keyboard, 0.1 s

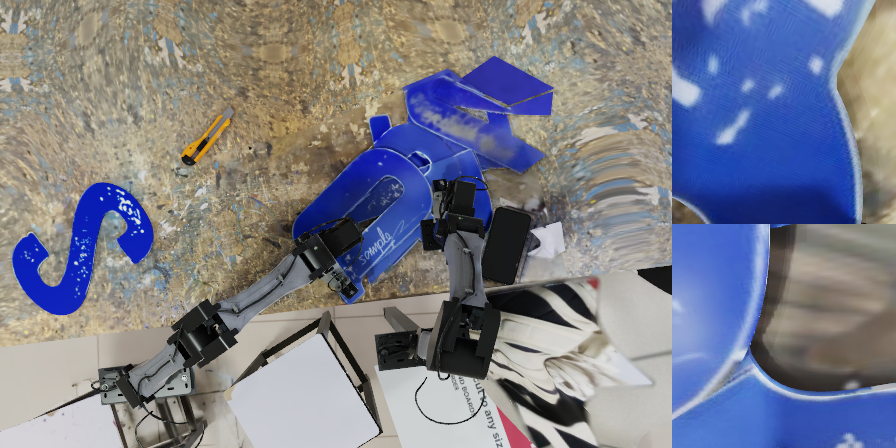R 225 1404 64, -1 100 2, 99 0 12, 0. L -51 1408 12, -1 100 1, -71 0 -70, 55. Camera 1422, -1 100 6, 100 1 0

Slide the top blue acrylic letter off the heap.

L> r8 s1 j1 x18
